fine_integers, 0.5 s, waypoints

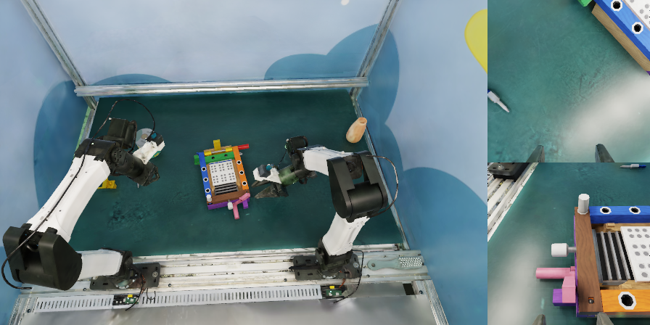R 236 -104 91, -15 85 -50, 98 18 1, 35. L 262 220 176, 29 -23 -93, -56 -83 3, 35. Camera -196 -40 946, 54 -3 -84, -5 -100 0
23642,-10434,9130,-14075,-16954,-8245,3481,26228,22022,17557,28305,-8570,5216,3511

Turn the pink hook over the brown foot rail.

23282,-8551,7976,-14142,-16924,-8287,3526,27088,22169,18828,28131,-8750,6262,3496
